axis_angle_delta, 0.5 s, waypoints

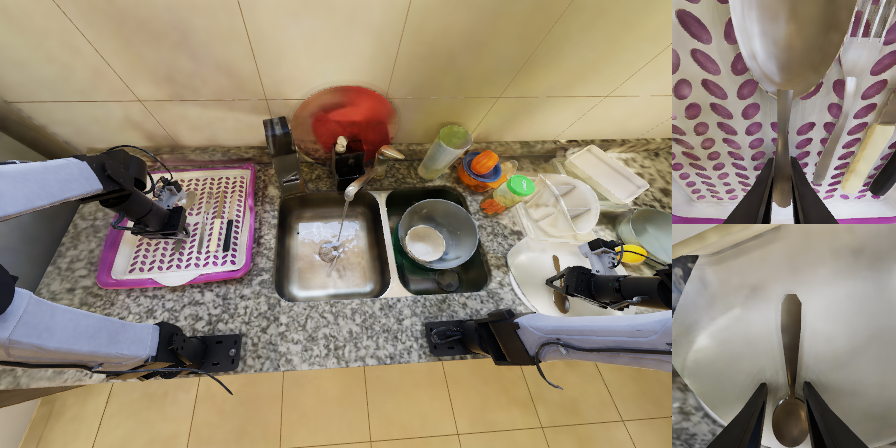R 101 -583 20, 22 -7 -97, -42 -91 -3, 39. L 281 396 27, -1 -1 -100, 5 -100 1, 17. Camera 49 12 562, 42 -5 -91, -5 -100 3

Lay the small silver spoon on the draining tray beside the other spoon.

right position: 0.7 -0.4 -0.6; rotation: -0.64 -0.62 0.45 2.0; gripper: 3.6
left position: 0.1 0.1 0.0; rotation: 0.97 0.22 -0.15 0.3; gripper: 0.0
